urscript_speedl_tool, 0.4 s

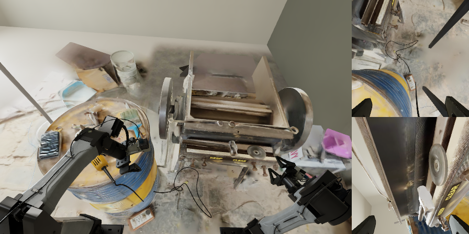R 522 792 361, -23 26 94, -5 96 -28, 91. L -142 658 314, 55 83 8, 17 -2 -98, 91. Camera 838, 2 77 64, 100 -3 0

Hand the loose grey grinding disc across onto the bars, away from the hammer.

speedl(in_tool([0.000, -0.001, 0.001, -0.01, 0.00, 0.00]), a=5) # right
rq_move(1) # right
speedl(in_tool([0.000, 0.000, 0.000, 0.00, 0.00, 0.00]), a=5) # left
rq_move(0) # left
